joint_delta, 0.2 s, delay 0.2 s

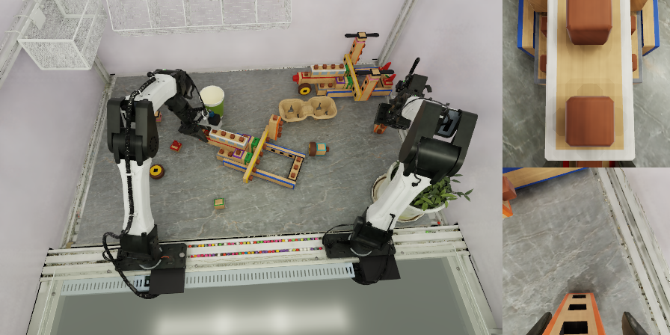R joints -25 107 67 -18 -1 -4, 414 -488 59, 49 -20 -85, -34 -94 2, 55. L joints -10 133 108 -73 30 107, 393 145 52, -22 -46 -86, -91 42 1, 31. Camera -163 7 844, 47 -1 -88, -6 -100 -2

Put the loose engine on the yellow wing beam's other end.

R506502486507498496501 L500500500500500500469
